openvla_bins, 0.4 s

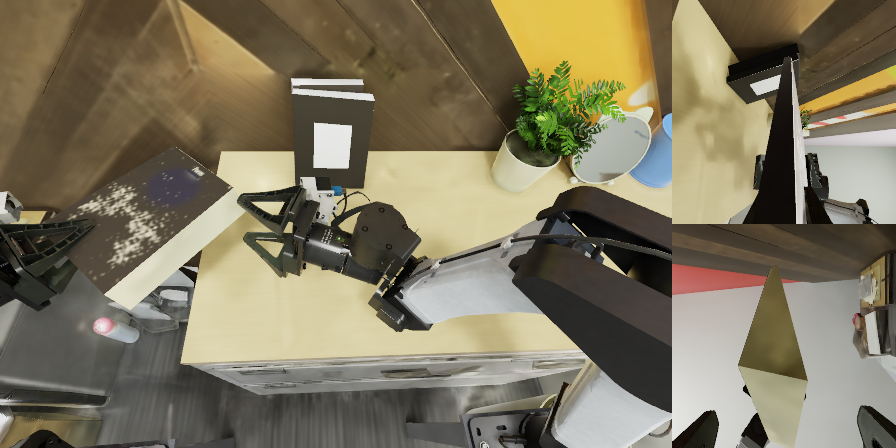R -119 -3 449, -95 -31 6, -13 57 81, 88. L -306 11 399, 68 -53 51, 18 -55 -82, 23. Camera 558, 4 -52 -85

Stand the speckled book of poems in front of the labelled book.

109 118 125 131 124 127 244 128 128 128 128 129 128 0
